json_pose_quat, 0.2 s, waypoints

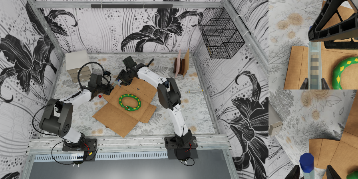R 410 81 87, 11 63 -77, -40 -68 -62, 42. L 358 129 88, 50 -50 -71, -48 -84 25, 19. Camera -151 1 936, 50 -3 -87, -3 -100 2
{"right": {"position": [0.410, 0.081, 0.087], "rotation": [0.342, -0.915, 0.212, 0.020], "gripper": 0.042}, "left": {"position": [0.358, 0.129, 0.088], "rotation": [0.208, 0.905, -0.191, 0.318], "gripper": 0.019}}

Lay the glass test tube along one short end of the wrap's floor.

{"right": {"position": [0.408, 0.048, 0.103], "rotation": [0.311, -0.921, 0.235, -0.009]}, "left": {"position": [0.351, 0.129, 0.084], "rotation": [0.206, 0.908, -0.197, 0.307], "gripper": 0.000}}
